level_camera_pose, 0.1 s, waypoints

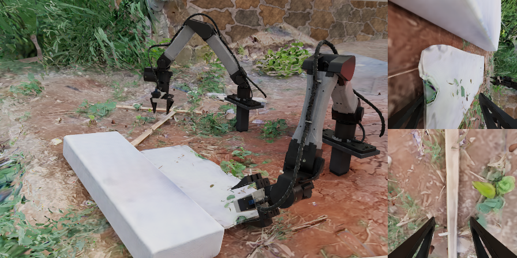R -162 471 1619, -10 95 -29, -97 -4 23, 63. L 130 505 818, -75 52 41, -27 -80 53, 93. Camera 550, 0 33 94, 100 0 0
R460618655490595471403496523063 L532626454425552541473420553093

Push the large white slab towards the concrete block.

R460618655490595472403496523062 L533626455427554543472420553093
